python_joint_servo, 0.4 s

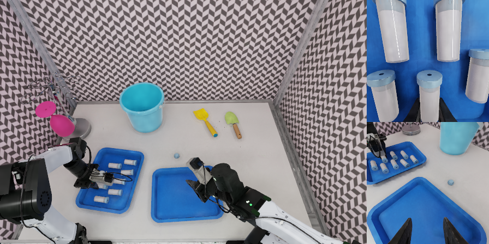R joints 44 48 27 -10 -5 -4, 208 -86 161, 55 65 -52, 77 -64 0, 41. L joints 10 95 52 -51 10 108, 244 315 19, -6 -20 -98, -99 15 3, 22. Camera -124 -63 881, 64 1 -77, 0 -100 -1
right.servo_j([0.759, 0.840, 0.478, -0.175, -0.089, -0.064])
right.gripper.move(0.041)
left.servo_j([0.172, 1.651, 0.901, -0.894, 0.182, 1.889])
left.gripper.move(0.022)

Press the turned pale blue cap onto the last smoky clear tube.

right.servo_j([0.760, 0.831, 0.484, -0.182, -0.090, -0.061])
right.gripper.move(0.040)
left.servo_j([0.173, 1.650, 0.884, -0.865, 0.183, 1.890])
left.gripper.move(0.017)
